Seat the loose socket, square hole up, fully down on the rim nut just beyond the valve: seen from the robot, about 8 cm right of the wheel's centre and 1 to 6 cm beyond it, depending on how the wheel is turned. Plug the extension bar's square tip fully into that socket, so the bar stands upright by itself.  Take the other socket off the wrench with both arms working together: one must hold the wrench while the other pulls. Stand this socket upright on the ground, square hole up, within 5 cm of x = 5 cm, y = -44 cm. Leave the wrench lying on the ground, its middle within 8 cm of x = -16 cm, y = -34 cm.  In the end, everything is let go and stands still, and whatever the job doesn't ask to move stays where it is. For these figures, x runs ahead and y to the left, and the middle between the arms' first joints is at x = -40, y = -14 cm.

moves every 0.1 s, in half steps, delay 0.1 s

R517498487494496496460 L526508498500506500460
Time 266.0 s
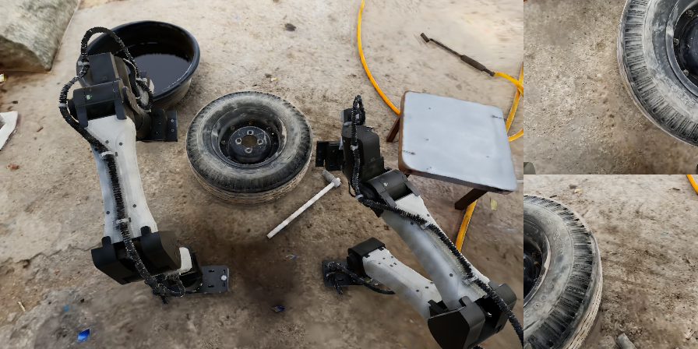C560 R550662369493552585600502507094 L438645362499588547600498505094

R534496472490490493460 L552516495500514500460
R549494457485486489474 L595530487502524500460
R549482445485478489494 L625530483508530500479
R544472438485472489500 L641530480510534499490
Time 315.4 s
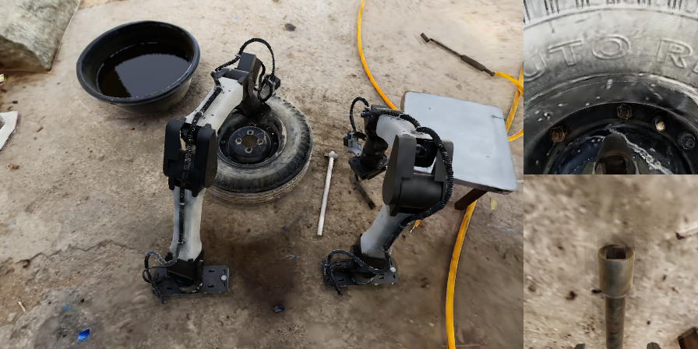C560 R579710366503599489591502542034 L500690411530590530572499431022

hold
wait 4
R498514502 L514506503498502500490
R498530502 L528512506498506500490
R498540502 L530520506
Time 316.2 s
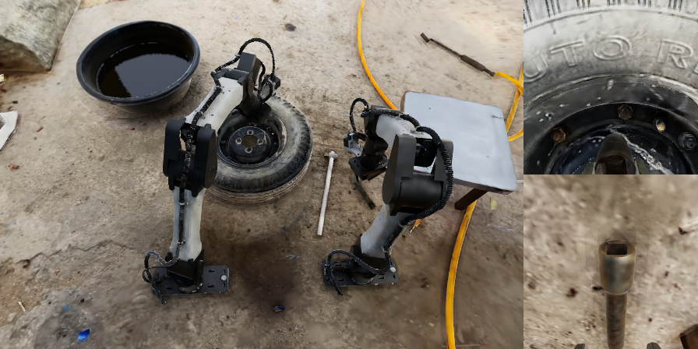C560 R579710365503599488591502541034 L501690411530590530572500430021

R498546502 L530530508
R498544500 L522544509
R498540504 L513554511
R498536504 L509560511
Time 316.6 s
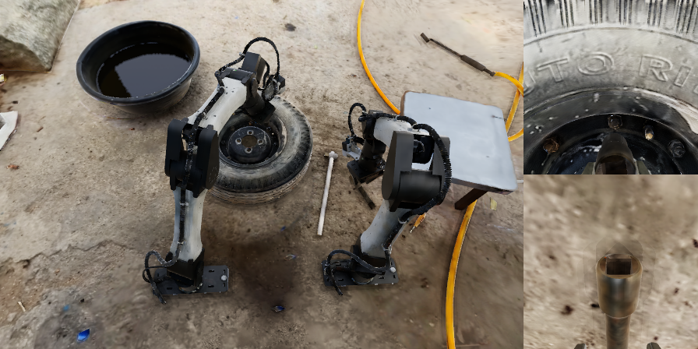C560 R579715365503599487591503541034 L504689412532589532570501429021

R498534504 L508566506492500504490
R498528502 L508564504492502504490
R498520500 L508566504492502504490
R498516500 L508568502490500503490
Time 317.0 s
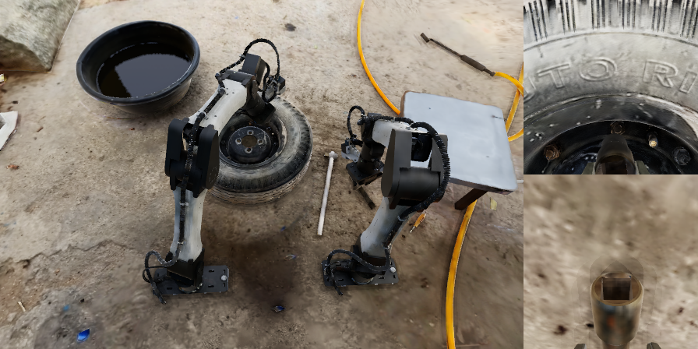C560 R579718366503599487591502541034 L504690412532589533570501429021

R498514498 L508566502490500503490
R498514496 L508566502490500503490
R498514496 L508568502490500503490
R498510496 L508564500490500503490
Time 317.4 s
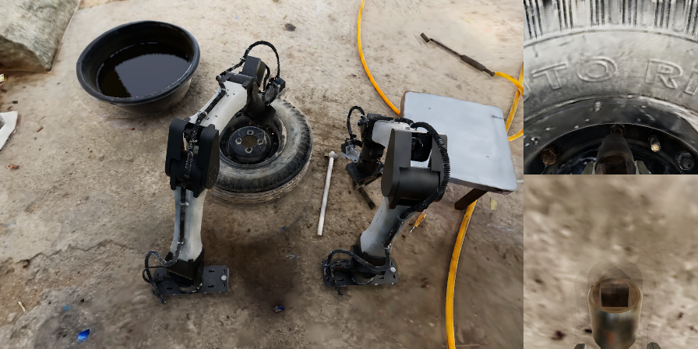C560 R579719366503599488591502541034 L504692413532589533570501429022

R500504502 L506560500490500503490
L506556500490500503490
L506554500490500503490
L506554500490500503490
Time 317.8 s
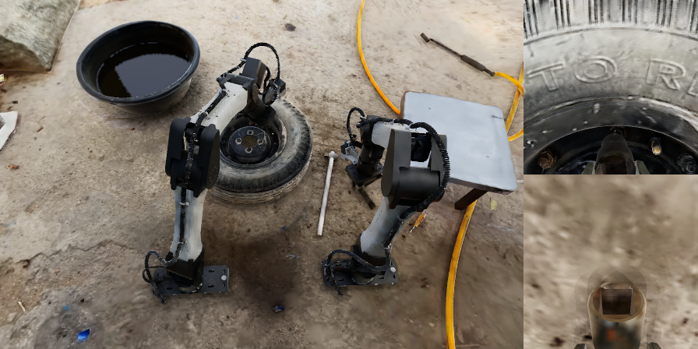C560 R579720366503599489591501541034 L504693413532589533570501429022

L506554500490500503490
L504548498492500504490
L502530498494500502490
L498518496
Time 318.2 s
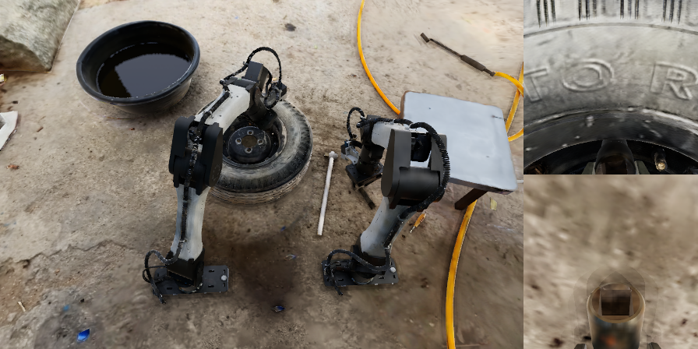C560 R579720366504599489591501541034 L506698413532590531569500428022

L496512496
L496506496
L496506496
L496506496
L496506496
L496506496
L496506496
L496506496
L496506496
L496504496
L498504496
L500504498
L500504498
hold
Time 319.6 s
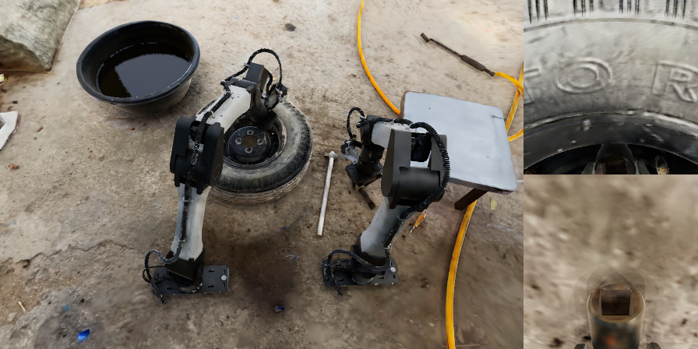C560 R579720366504599489591501541034 L506699413531590530569500428022

L498504498
L500504498
R500500498500500500466 L500504498498500500514
R500500498500500500466 L500504498498500500511
R500500498500500500487 L498504498500500500510
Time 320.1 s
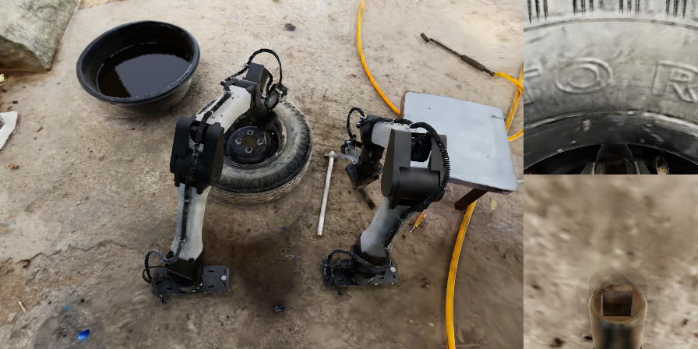C560 R579720366503599489591502541014 L505701413531591529569499428027

R500500498500500500486 L502486502
R500500498500500500486 L504470508508500496500
L503468510510500497500
L503466510510500497500
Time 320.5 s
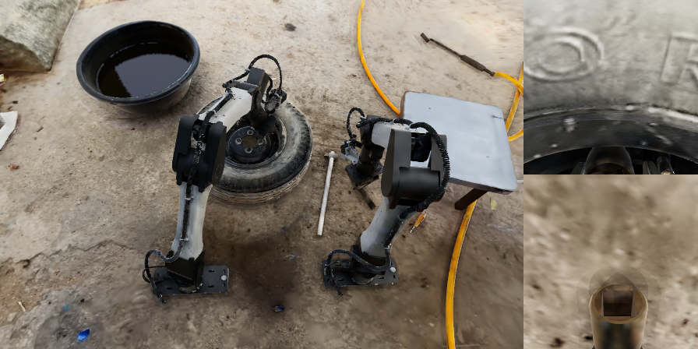C560 R579720366503599489591502541015 L505704411530592525569497428033

L504466508510500497500
R498484498 L498446504510500497500
R496466498 L494428500508500496500
R476432497510500507490 L486424491517500487500
R460396498519498511490 L479422483523502477500
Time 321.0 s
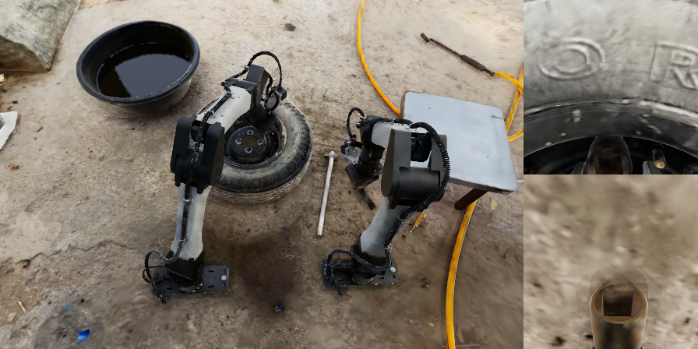C560 R579719365503599488591502541015 L505700411530591528569499428033

R445372523543492525490 L475434479532502468500
R431366542556488539490 L478440495540504458500
R427372556565482550490 L488448507547506455500
R422374566571478554490 L495448514551508453500
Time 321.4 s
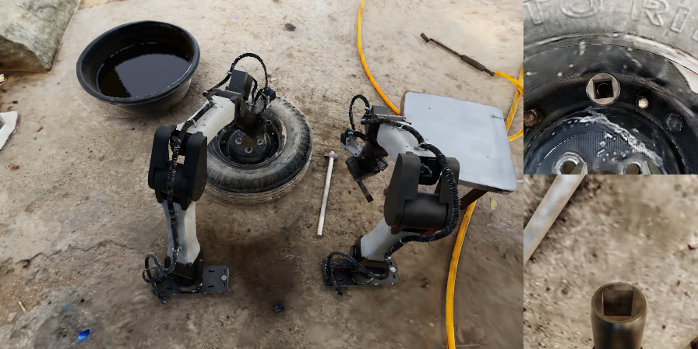C560 R572704366494600506590503544015 L498694403540585536571497430033

R420370573577474557490 L501444518551508455500
R419364581583474559490 L503438518551508457500
R417360587589472561490 L505442520546508463500
R415352589593470561490 L505452518540508468500
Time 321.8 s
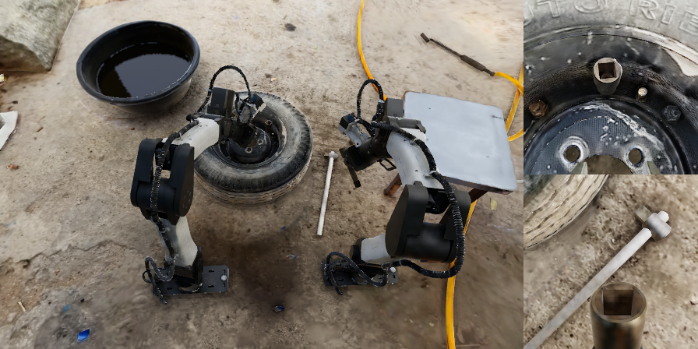C560 R562689372468589532584511553015 L495694401553570548570496429033

R415342591597470560490 L505466516534506474500
R416328593601470560490 L501478512527506480500
R423324588599472558490 L499482510525504483500
R427320580597474556490 L497482510523504483500
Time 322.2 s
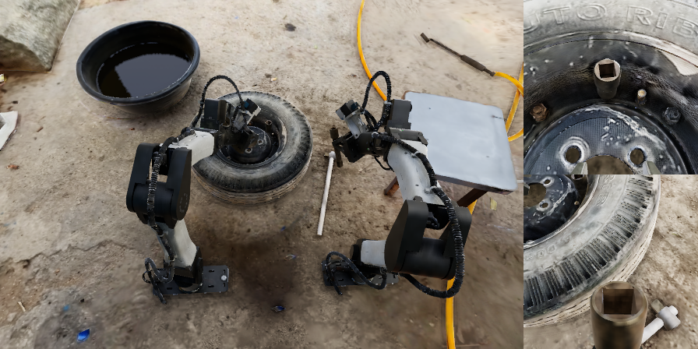C560 R552678382444563554576512564015 L494695401559561553569496428033

R419336579588476545490 L501478512521504487500
R409348581578478537490 L503472514517504489500
R395376592565480528490 L505468514515504491500
R392404602553486521490 L505472512513504491500
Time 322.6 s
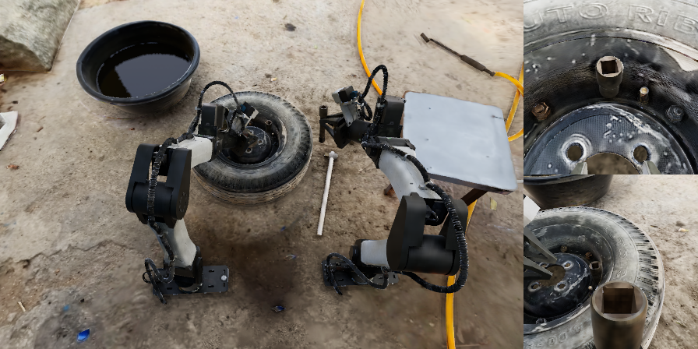C560 R541667393431535563569509572015 L494696400561557555569497427033

R396416608547492517490 L503474510510502493500
R401404616549500515490 L503476510510502493500
R415390611553504513490 L502480508508502494500
R426390600551504515490 L502486504506502496500
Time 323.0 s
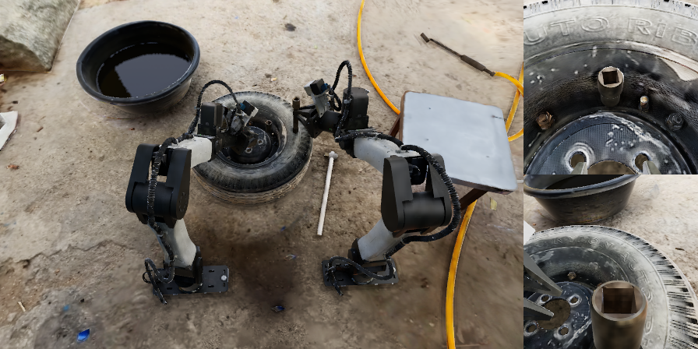C560 R523672406425530559564510576015 L494694402563554557568498427033

R444408573547502515490 L502492500
R455426553543502515490 L500496500
R464440534539500512490 L500498498
R469446522539498512490
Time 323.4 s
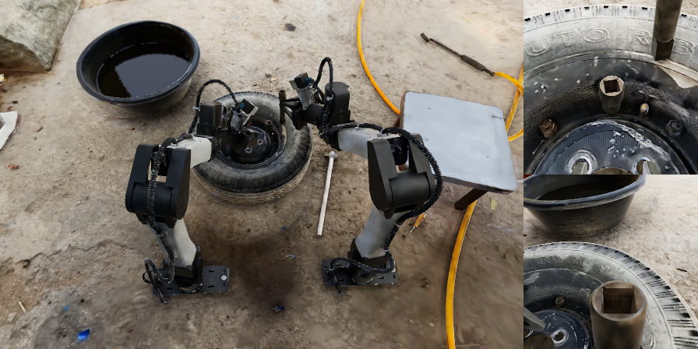C560 R515674413425527560564507577015 L494693402564551557567499426033

R473444516537496512490
R477446513535496512490
R477446513533496512490
R477452509531496512490
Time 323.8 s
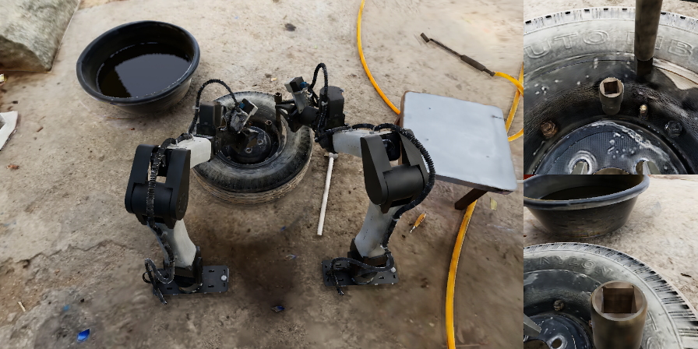C560 R512677414424524560563504578015 L494692402564551557567499426033

R481450509529498510490
R485448511527498510490
R489444513525498509490
R489444513525500509490
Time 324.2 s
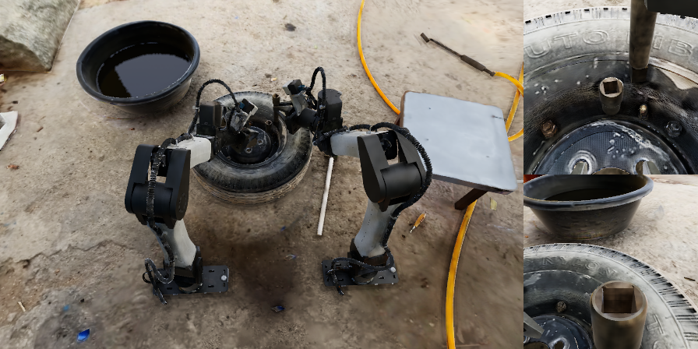C560 R511678414423522560562503578015 L494692402564551557567499426033

R489442513525500509490
R491444514525500509490
R491444514523500509490
R493444512524500507490
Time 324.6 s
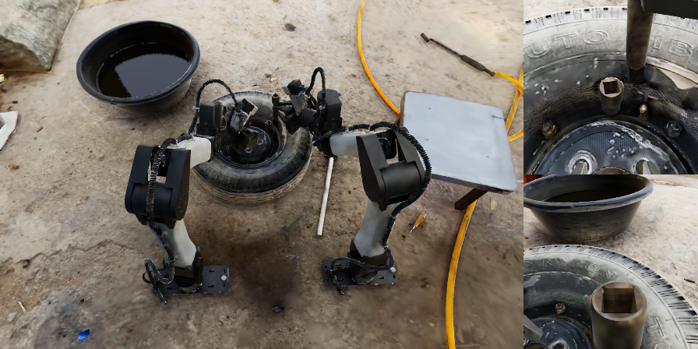C560 R510677414423521560562503578015 L494692402564551557567499426033

R495448510522500507490
R495454510518500505490
R498462508514500505490
R498470506510500503490
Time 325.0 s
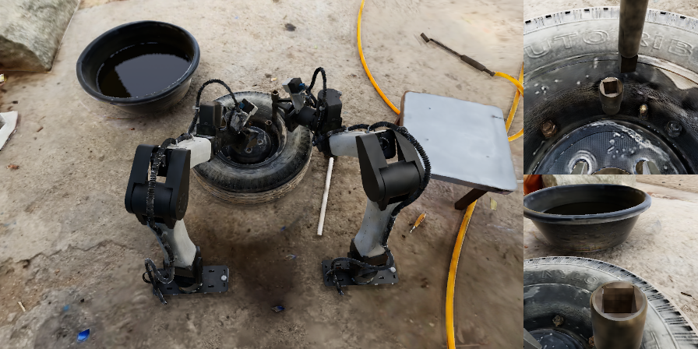C560 R510674415422516561562500579015 L494692402564551557567499426033

R498478504508500502490
R500488502
R500494500
hold
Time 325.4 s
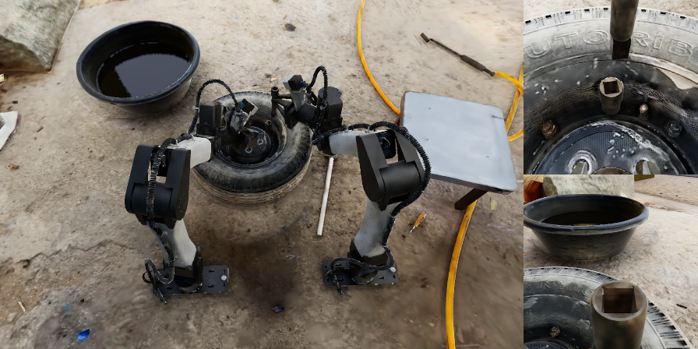C560 R509671415422512562562497579015 L494692402564551557567499426033

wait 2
R492506498498498500490
R484512495498496500490
R476520495498494500490
R474526495498494500490
R482532497
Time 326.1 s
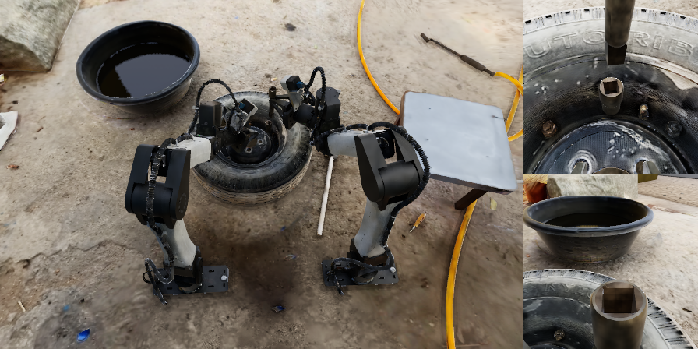C560 R507671415421512560560497580015 L494692402564551557567499426033

R492532500
R498530500
R502530500
R502534496
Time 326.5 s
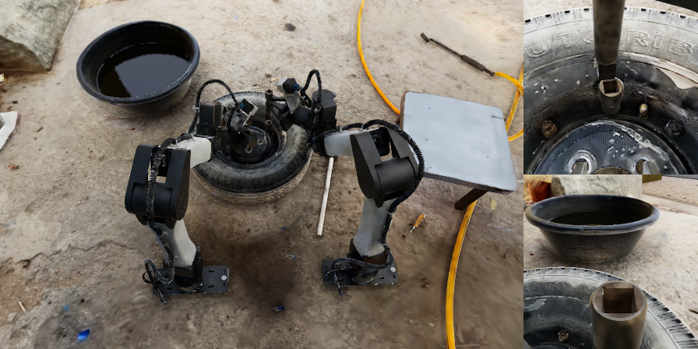C560 R505673415420511559559497581015 L494693402564551557567499426033

R502536492
R505536488
R505538484494500498490
R505546484490500495490
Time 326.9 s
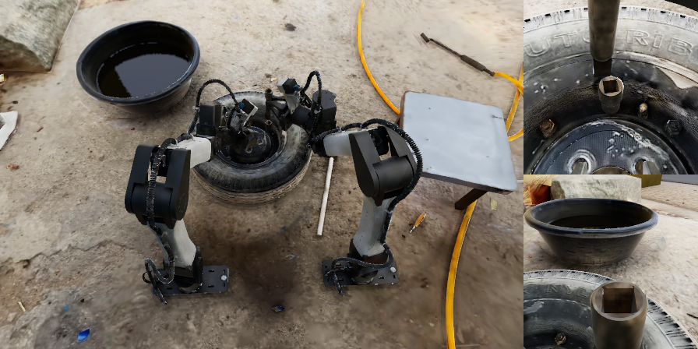C560 R505673415420509559559495581015 L494693402564551557567499426033

R505548484488500495490
R503550490486500495490
R502556494482500495490
R500562498480500493490
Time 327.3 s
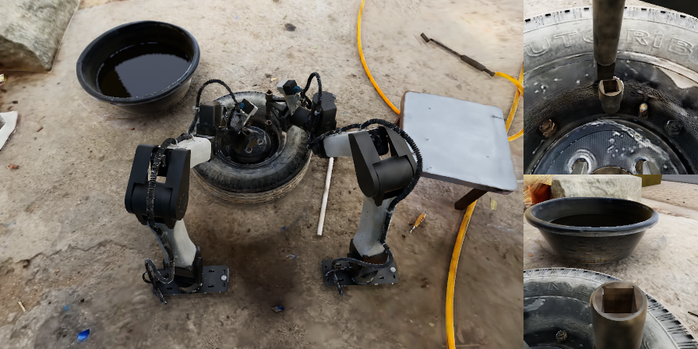C560 R505674414420510559559496581015 L494693402564551557567499426033

R500566502478500493490
R500558500480500493490
R500546500482500495490
R500540498484500495490
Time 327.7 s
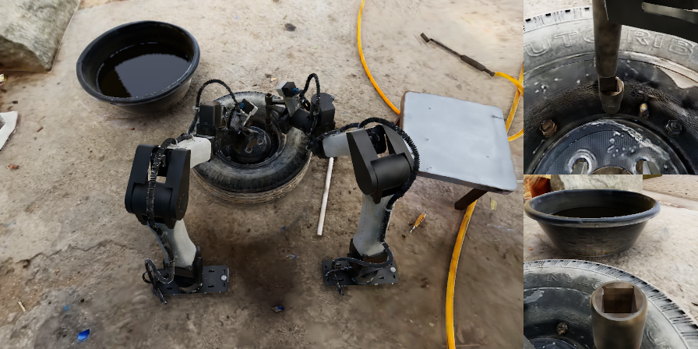C560 R505677415420512559559498581015 L494693402564552557567499426033

R500540498486500495490
R502540498486500495490
R502540498486500495490
R502538496486500495490
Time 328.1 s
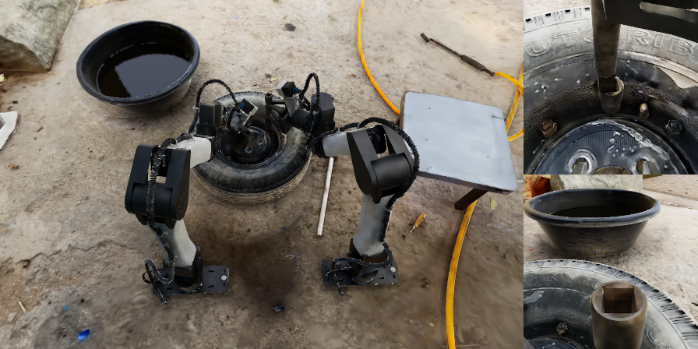C560 R505677415420513559559498581015 L494693402564552557567499426033

R502538496486500495490
R502538496486500495490
R502538494486500495490
R502536494488500495490
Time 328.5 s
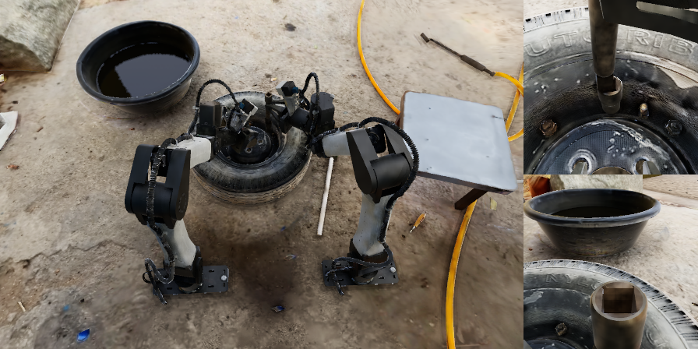C560 R505677415420513559559498581015 L494693402564552557567499426033

R502536494488500495490
R502536494488500495490
R502532494490500495490
R502524492492500498490
R503516488496500498490
R505510486498500498490
R505504484500500500490
R505502480502500500490
R507498478506500500490
R507498476
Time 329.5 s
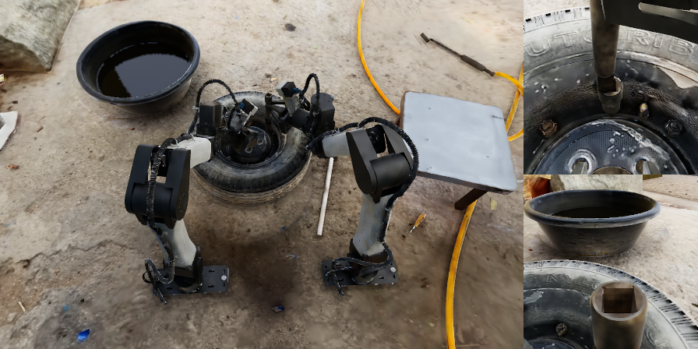C560 R505677415420512559559497581015 L494693402564552557567499426033

R507498476
R505498478
R505500480
R505498482
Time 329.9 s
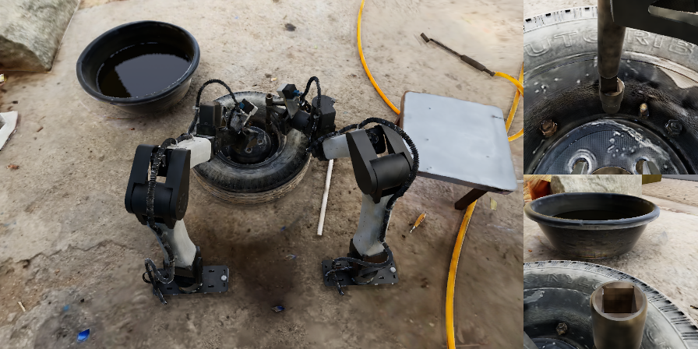C560 R505677414420510559559496580015 L494693402564552557567499426033

R505500482
R505498482
R505498482
R503488490
R498474494506498502490
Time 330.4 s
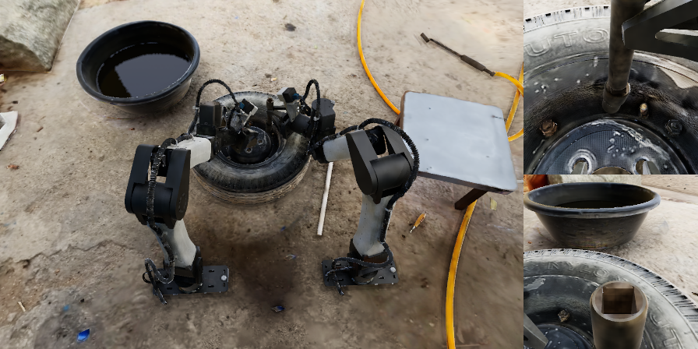C560 R506681413421514560560498580015 L494693402564552557567499426033

R498474494506498502490
R498480498502498502490
R496486502500498502490
R496490506496498502490
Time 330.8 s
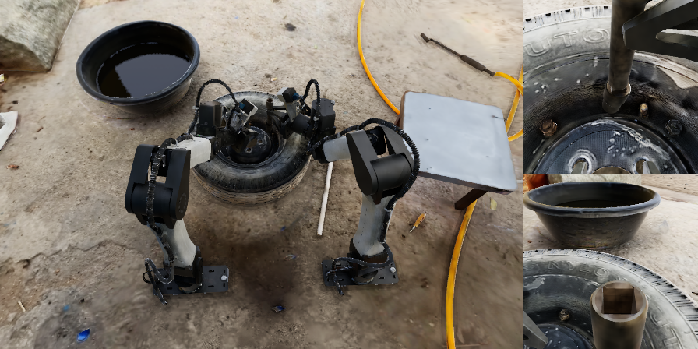C560 R506681413421514560560498580015 L494693402564552557567499426033

R493492510496498500490
R493494514494498500490
R493498516492498500490
R493502514494498500490
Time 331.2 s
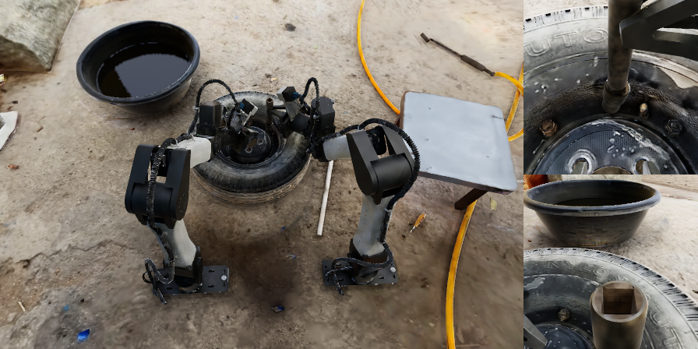C560 R506681413421516559560499580015 L494693402564552557567499426033

R493506510
R496506508
R496506508
R496506508
R496506508
R496506508
R496504508
R496504508
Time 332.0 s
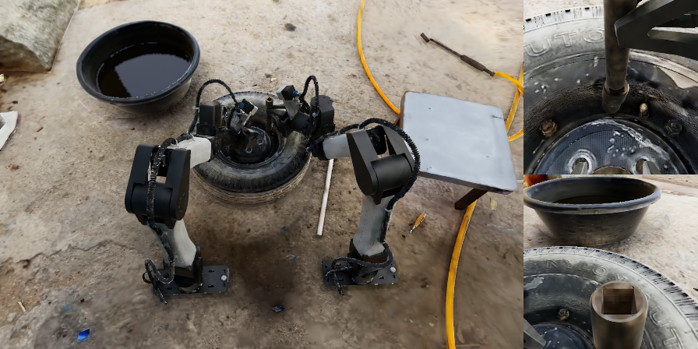C560 R506681414421517559560500580015 L494693402564552557567499426033

R496508506
R496504504
hold
hold
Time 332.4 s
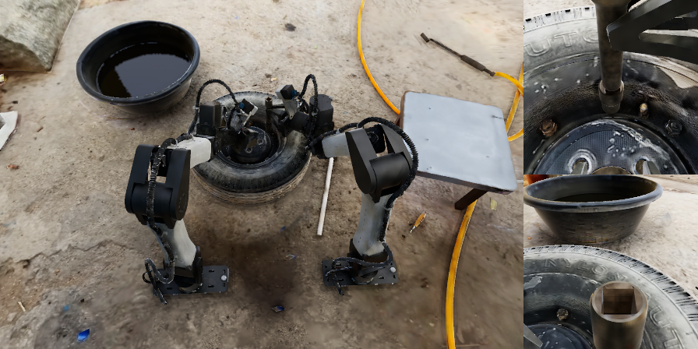C560 R505682415421518559560500580015 L494693402564552557567499426033

hold
R500500500500498502534
R500500500500498502534
R500496502502500502525
R500472504510500503500
